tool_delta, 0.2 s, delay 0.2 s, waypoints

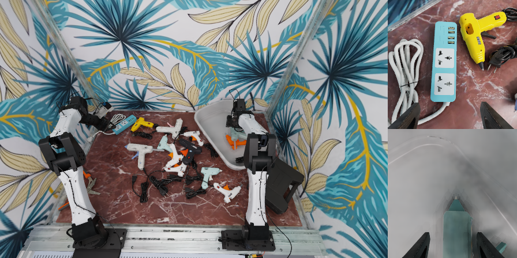R 257 777 659, 9 85 52, 99 -1 -15, 57. L -472 735 615, 40 81 44, 78 -4 -63, 68. Camera 832, 1 78 62, 100 -1 0

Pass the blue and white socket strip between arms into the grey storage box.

R506500488500499501501 L493484538500515505501
